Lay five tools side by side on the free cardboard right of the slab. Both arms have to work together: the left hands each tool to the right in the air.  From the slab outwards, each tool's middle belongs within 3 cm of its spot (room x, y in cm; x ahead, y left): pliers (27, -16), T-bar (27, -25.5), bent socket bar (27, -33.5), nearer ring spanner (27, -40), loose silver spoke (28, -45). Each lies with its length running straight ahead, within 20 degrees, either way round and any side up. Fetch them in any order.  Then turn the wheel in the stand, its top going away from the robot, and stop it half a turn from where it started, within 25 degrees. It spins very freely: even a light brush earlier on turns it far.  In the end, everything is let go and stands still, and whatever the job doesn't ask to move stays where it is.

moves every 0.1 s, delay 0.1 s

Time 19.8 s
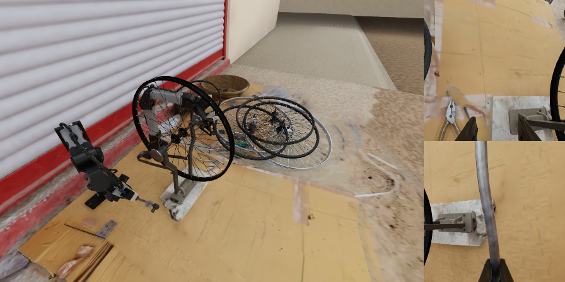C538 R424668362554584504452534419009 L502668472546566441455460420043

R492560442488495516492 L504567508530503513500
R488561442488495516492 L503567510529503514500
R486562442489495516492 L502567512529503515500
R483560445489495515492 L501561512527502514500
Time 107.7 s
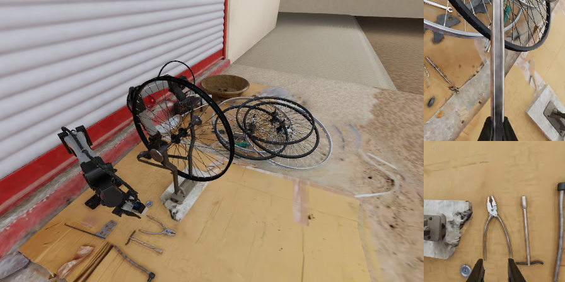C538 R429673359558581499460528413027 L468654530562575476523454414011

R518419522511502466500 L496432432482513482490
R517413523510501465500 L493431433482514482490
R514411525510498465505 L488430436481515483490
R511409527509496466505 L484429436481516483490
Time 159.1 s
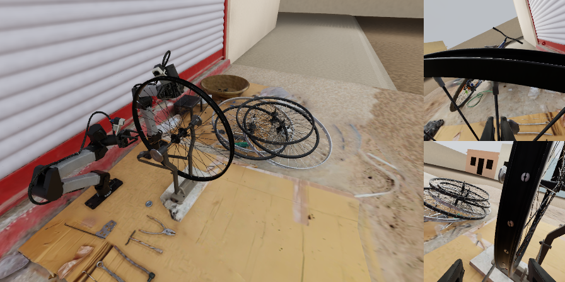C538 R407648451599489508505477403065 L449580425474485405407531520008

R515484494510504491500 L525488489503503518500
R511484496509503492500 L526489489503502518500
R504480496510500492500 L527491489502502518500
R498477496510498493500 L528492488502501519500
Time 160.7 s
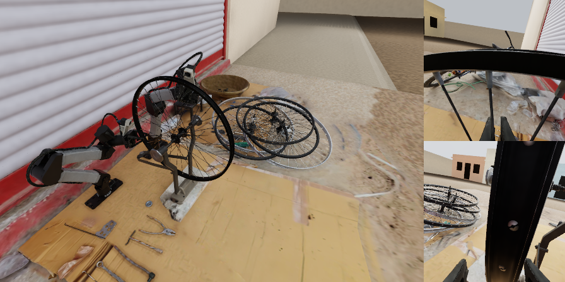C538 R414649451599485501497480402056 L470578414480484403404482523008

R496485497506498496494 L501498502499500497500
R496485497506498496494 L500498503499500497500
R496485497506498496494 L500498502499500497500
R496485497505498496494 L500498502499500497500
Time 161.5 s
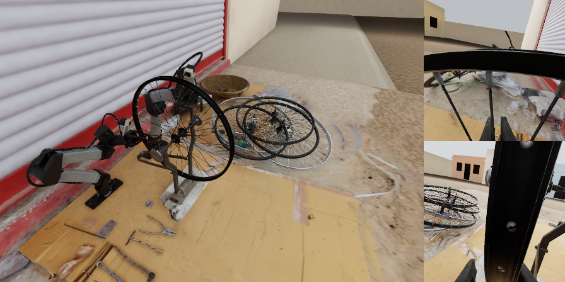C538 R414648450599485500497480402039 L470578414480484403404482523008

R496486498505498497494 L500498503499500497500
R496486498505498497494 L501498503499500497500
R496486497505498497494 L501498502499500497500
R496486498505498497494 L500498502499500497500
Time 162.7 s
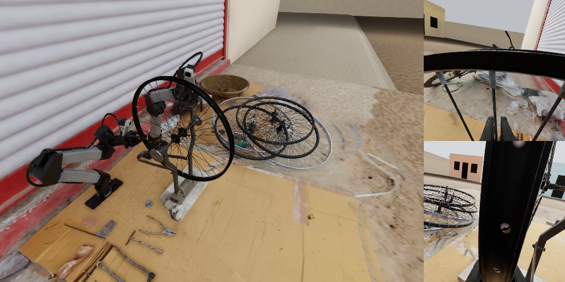C538 R414649449599485498495480402027 L470578414480484403404482522008

R496485500505496496500 L500498502499501497500
R496485500505496496500 L500498502499501497500
R495485501505496496500 L499498502499501497500
R495486501505496496500 L499498501499501497500
R495486501505496496500 L499499501
R496485500505496496500 L499499500
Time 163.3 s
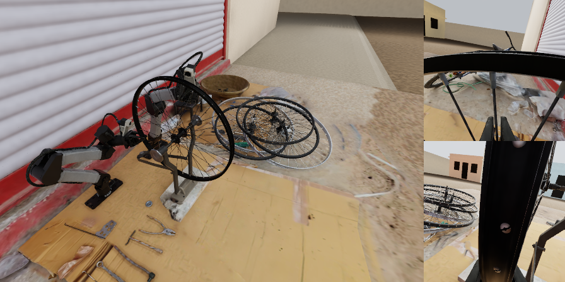C538 R414649449599485498495480402027 L470578415481483403404483522008

R496485500505496496500
R496486501505496496500
R495486501505496496500
R495486501505496496500
R495485500505496496500
R496485500505496496500
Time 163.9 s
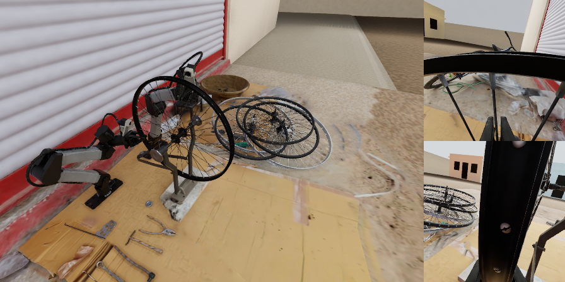C538 R414649449599485498495480402027 L470578415480483404404484523008

R496486500505496496500
R496486501505496496500
R495486501505496496500
R495486501505496496500 L500500500500500500506
R495485500505496496500 L500500500500500500506
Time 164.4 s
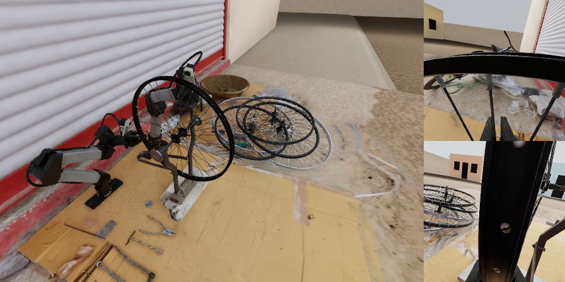C538 R414649449599485498495480402027 L470578415479483404404484523010

R496485500505496496500
R496486500505496496500
R496486501505496496500
R495486502505496496500
R495486501505496496500 L503500506
R495485500505496496500 L506500511
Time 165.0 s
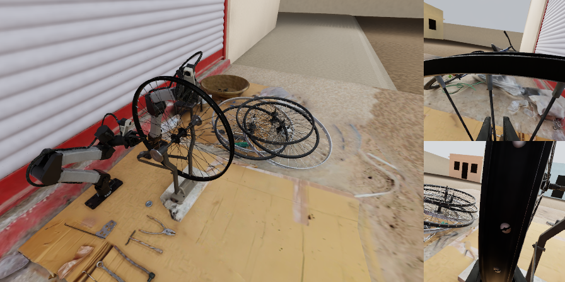C538 R414649449599485498495480402027 L470578415479483404404485523013

R495484500505496496500 L511500522
R496485500505496496500 L513502529
R494479501506496497500 L507505536501501502535
R492472503508496498500 L501506540501501502535
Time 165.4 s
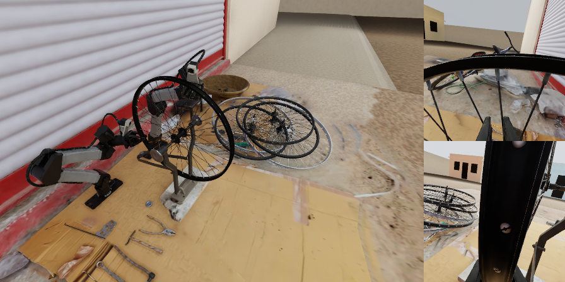C538 R414649449599485498495480402027 L476578423480483403404485522030

R490457504511496500500 L491501538501501501537
R489443505514495501500 L478491534499503497520
R490432505517495501500 L472486525498503496518
R492428503517495501500 L475488518498503496509
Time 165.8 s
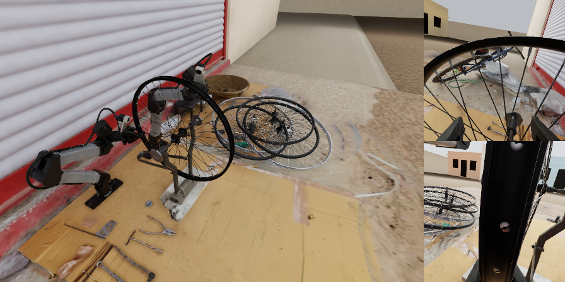C538 R412639451599488498496488401027 L478581434482484403404483521070

R495432501517495502500 L481491511499502498505
R499439497516497504500 L487494506
R502448495514499505500 L490496504
R505453493513499506500 L491497503
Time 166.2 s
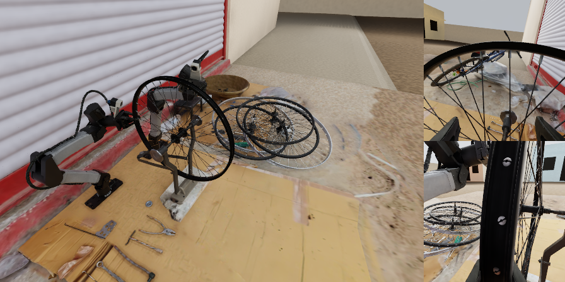C538 R411617452600490498498503400026 L475580436479483404404486523074

R507456492513499506500 L492497502
R509457491513499506500 L493497502
R511459489512499506500 L492496503
R512461489512499506500 L492496503
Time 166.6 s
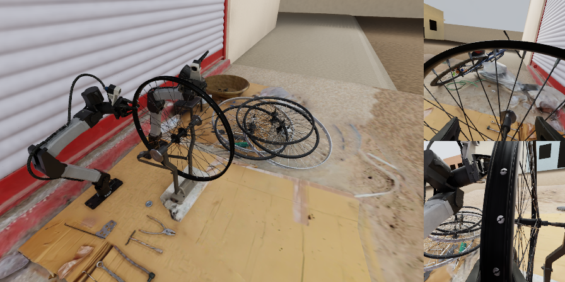C538 R416602450600496493494514401026 L475580436479483404404486523074

R512464488512498506500 L492496503
R512468488511498507500 L492496502
R512471488511498507500 L493496502
R511473487511498507500 L492496502
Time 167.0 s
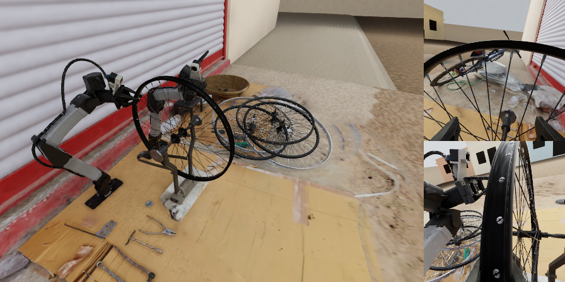C538 R423590446599502489489524403026 L475580436479483404404486523074

R511476488510498506500 L493496502
R511479489509498505500 L493496502
R513481490509498504500 L493496502
R514482491509499503500 L492496502
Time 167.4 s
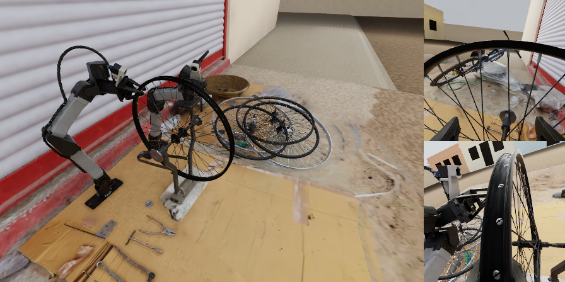C538 R430581443599507485484529406026 L475580436479483404404486523074

R511487493508499502500 L493496502
R506491495507499501500 L493496502
R500496498506498501500 L493496502
R498498499505498501500 L493496502
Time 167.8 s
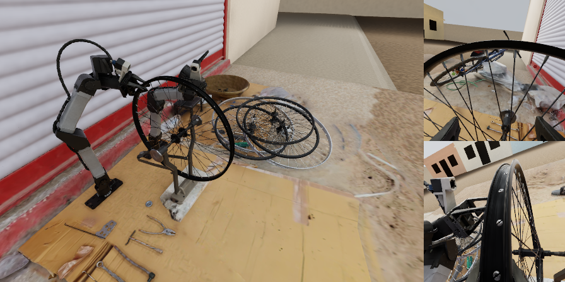C538 R434577441598509484482532407026 L475580436479483404404486523074

R496500500505498500500 L493496502
R496500500504498500500 L493496502
R496500500504498500500 L496497501
R496500500504498500500
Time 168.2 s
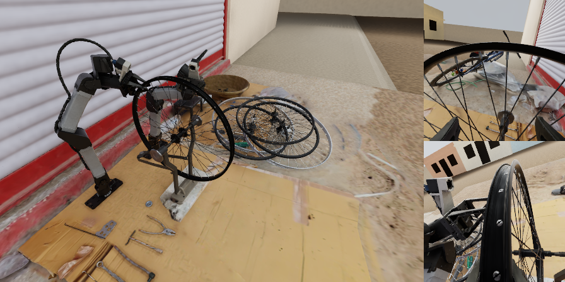C538 R435577441598509484482532407026 L472578437479483404404486523074

R496500500504498500500 L503502499
R495500500504498500500 L503502499
R496500500504498500500 L503502499
R496500500504498500500 L503502499
R496500500504498500500 L503502499
R496500500504498500500 L503502499
R496500500504498500500 L503502499
R496500500504498500500 L502501499
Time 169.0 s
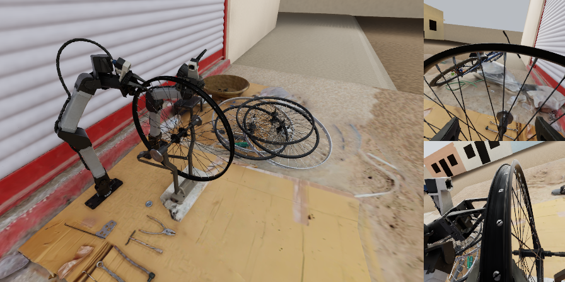C538 R435577441598509484482533407026 L472579437479483404404486523074

R496500500504498500500 L502500499
R496500500503499500500
R496500499
R496500498502500500540
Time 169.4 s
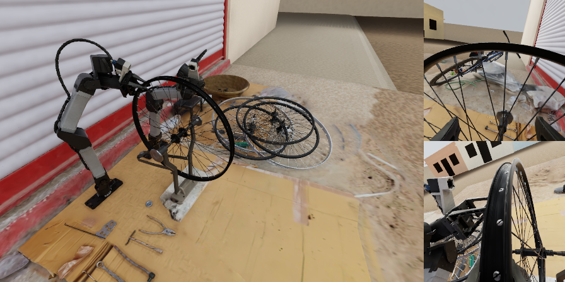C538 R435577441599509486483534407026 L473579436479484404404485523074

R496499498502500500540
R496496497501501499536
R495491495500501497515
R493489493500502496508
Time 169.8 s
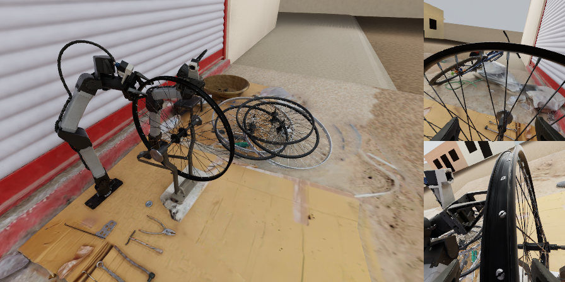C538 R435580442598513488484536408079 L473579436479484404404484523074

R493488493499502496500
R493488493499502496500
R493488492499502496500
R488486493500500495500
R483484494501498495500
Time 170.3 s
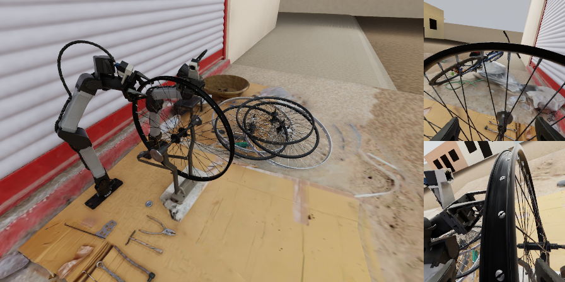C538 R435580442598513488484537408079 L473579436480483404404484523074

R474480495503494493500
R465475495505491491500
R455473491507490490500
R449469487508491488500
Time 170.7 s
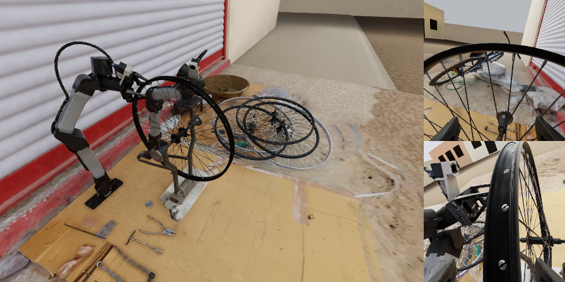C538 R430581444599514496491538408079 L473579436480483404404484523074

R449474481507495489500
R452481477505498491500
R461486474503502492500
R469488474502504494500
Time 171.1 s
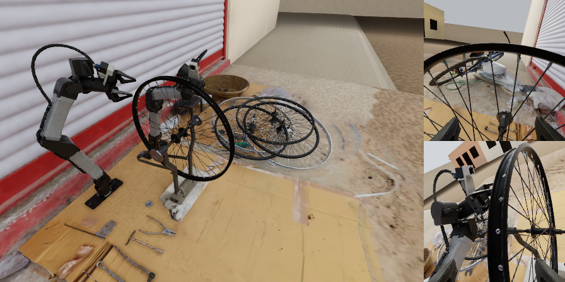C538 R415579443599509507502544410079 L473579436480483404404484523074

R481488477501506494500
R489487481501506495500
R493489483500506496500
R493487485501504495500
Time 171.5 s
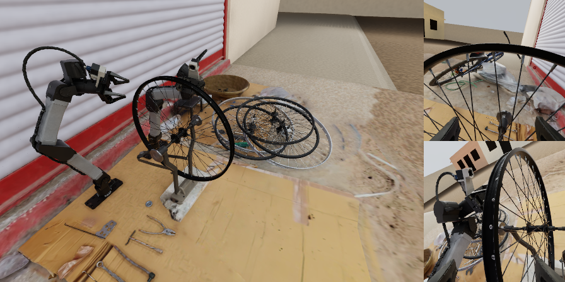C538 R412579440600508505501544410079 L473579436480483404404485523074

R493487486501503495500
R493487487501503496500
R493486486501503495500
R492485486501503495500
